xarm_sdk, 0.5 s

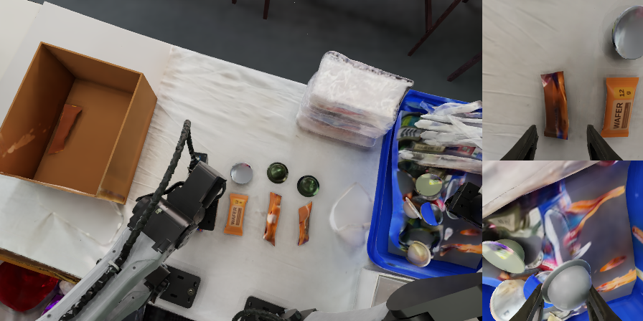R 356 -421 84, 14 -8 -99, -23 -97 4, 43. L 181 111 62, 22 1 -98, 17 -98 3, 50. Camera 150 3 775, 21 7 -97, 33 -95 0
right.set_servo_cartesian([355.8, -420.8, 84.5, 177.5, -9.0, -12.9])
right.set_gripper_position(389)
left.set_servo_cartesian([180.7, 111.0, 62.4, 178.2, -12.6, 10.4])
left.set_gripper_position(456)

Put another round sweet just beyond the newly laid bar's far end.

right.set_servo_cartesian([349.8, -417.3, 109.6, 177.2, -8.8, -12.9])
right.set_gripper_position(348)
left.set_servo_cartesian([165.8, 115.4, 70.5, 179.7, -9.6, 10.2])
left.set_gripper_position(458)
